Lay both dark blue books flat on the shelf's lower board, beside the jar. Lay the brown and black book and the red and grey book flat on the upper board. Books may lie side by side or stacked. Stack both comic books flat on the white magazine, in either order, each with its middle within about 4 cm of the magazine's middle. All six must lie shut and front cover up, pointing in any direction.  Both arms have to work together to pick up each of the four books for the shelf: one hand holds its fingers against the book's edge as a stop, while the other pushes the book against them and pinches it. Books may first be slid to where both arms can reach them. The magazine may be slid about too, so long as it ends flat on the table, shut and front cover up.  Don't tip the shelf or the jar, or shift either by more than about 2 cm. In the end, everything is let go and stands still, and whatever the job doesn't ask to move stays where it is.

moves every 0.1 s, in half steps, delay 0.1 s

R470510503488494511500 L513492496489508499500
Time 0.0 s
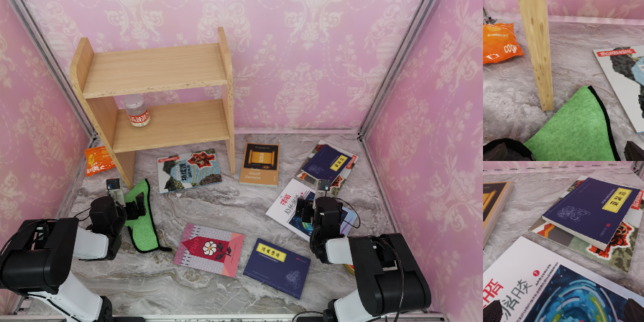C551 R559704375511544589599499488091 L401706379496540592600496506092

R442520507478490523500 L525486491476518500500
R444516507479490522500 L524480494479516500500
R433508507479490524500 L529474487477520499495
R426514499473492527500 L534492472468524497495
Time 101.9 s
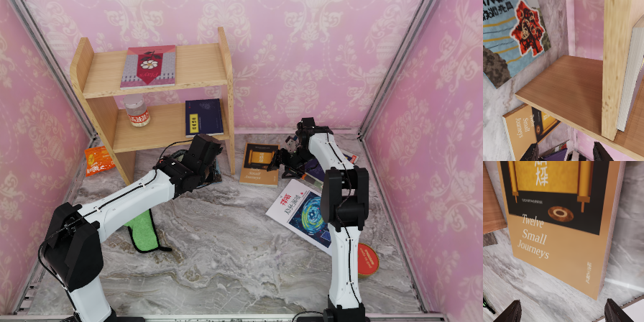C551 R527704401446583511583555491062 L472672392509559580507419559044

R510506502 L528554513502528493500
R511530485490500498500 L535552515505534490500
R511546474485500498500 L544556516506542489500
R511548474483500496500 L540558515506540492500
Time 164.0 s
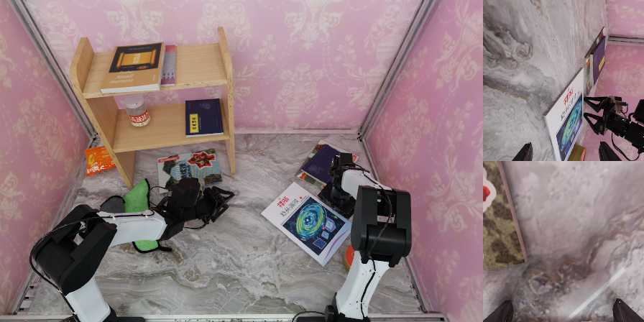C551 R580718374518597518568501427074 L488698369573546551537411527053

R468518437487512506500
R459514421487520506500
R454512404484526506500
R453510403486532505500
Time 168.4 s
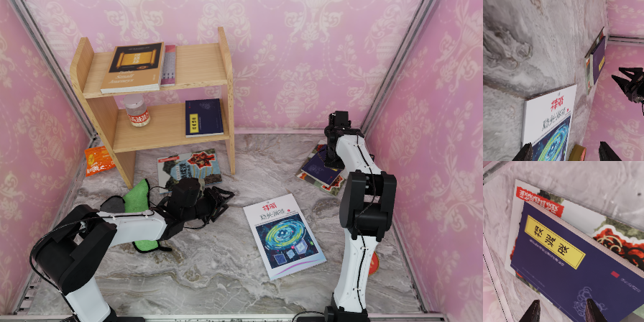C551 R584698412527587540476547415029 L488698369573546551537411527053

R547478573525518501495
R538482560520514501500
R541484554521514502491
R545484556523516501491
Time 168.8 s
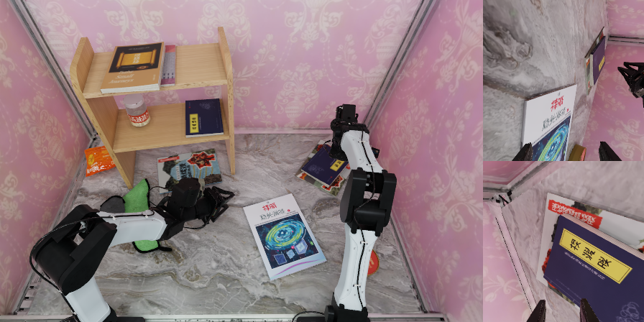C551 R590695420530584546469554422022 L488698369573546551537411527053

R556480568527518503495
R544486555523514501500
R547488552523514501493
R551488554524516503493
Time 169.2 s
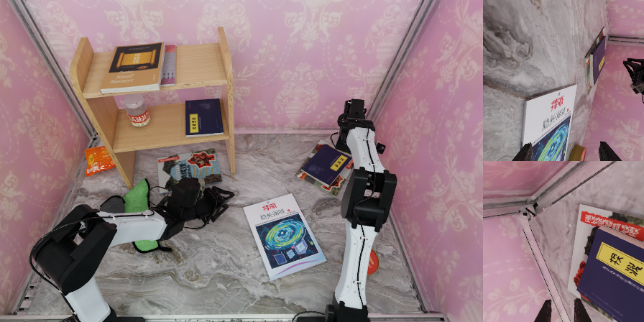C551 R599692429533579552461562432011 L488698369573546551537411527053

R562484565528518501500
R566512559524518503493
R559540544515516502493
R541550530507510502500
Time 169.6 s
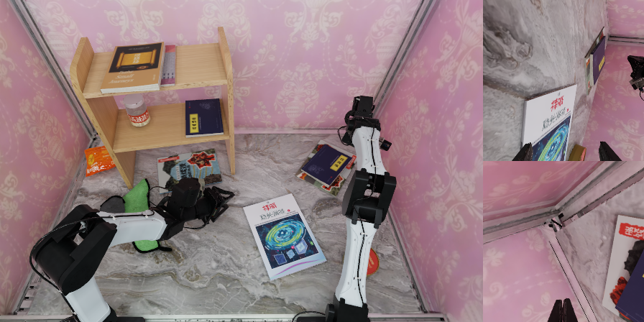C551 R607691436537573558455568442000 L488698369573546551537411527053

R516554515499504501500
R498544504496500501500
R490534498493498501500
R489538494490498501500
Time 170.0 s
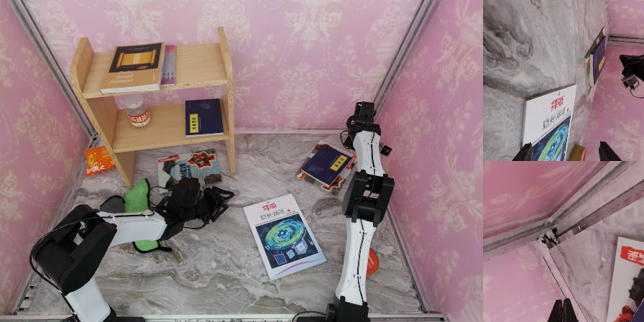C551 R611699438537574556452567443000 L488698369573546551537411527053

R488540492490498501500
R488544492490498501500
R486546494487498501500
R488544492489498499500
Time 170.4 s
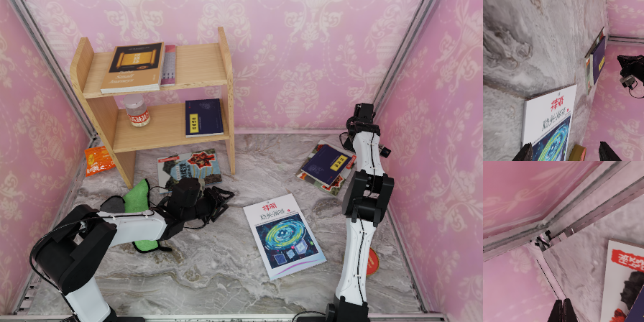C551 R611702436537576553451564441000 L488698369573546551537411527053

R488540495490498501500
R489534494492498500500
R490532495492498500500
R490530495493498498500
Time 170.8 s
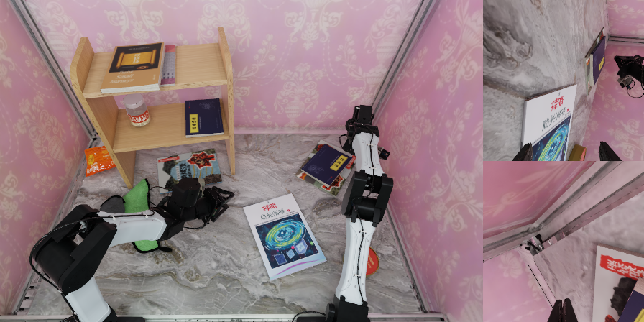C551 R611704436536578551451563439000 L488698369573546551537411527053

R492530497493498498500
R493526498494498500500
R494522500
R492522500
